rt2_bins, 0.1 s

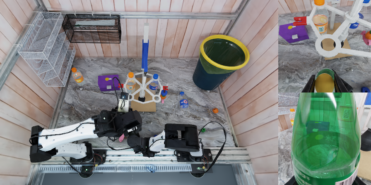R 188 76 109, 94 33 -9, 33 -94 2, 58. L 189 80 244, 77 -12 -62, -17 -99 -1, 28. Camera -130 20 947, 50 -1 -86, -1 -100 1

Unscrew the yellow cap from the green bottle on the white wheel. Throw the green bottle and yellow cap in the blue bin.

0 128 128 128 128 128 128 110 128 128 128 128 128 128 196
